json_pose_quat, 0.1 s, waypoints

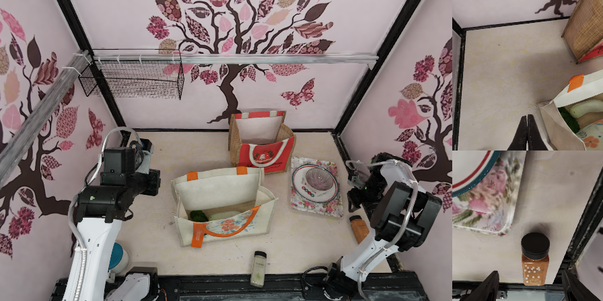R 249 -466 89, -17 0 -99, 5 -100 -1, 68. L 265 276 308, 71 -12 -70, -17 -99 0, 0. Camera -124 68 896, 64 -3 -77, -2 -100 2
{"right": {"position": [0.249, -0.466, 0.089], "rotation": [0.003, -0.996, -0.025, 0.086], "gripper": 0.068}, "left": {"position": [0.265, 0.276, 0.308], "rotation": [0.032, 0.918, -0.077, 0.387], "gripper": 0.000}}

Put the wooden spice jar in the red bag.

{"right": {"position": [0.240, -0.471, 0.095], "rotation": [-0.008, -0.994, -0.023, 0.108]}, "left": {"position": [0.265, 0.277, 0.307], "rotation": [0.031, 0.920, -0.076, 0.384]}}
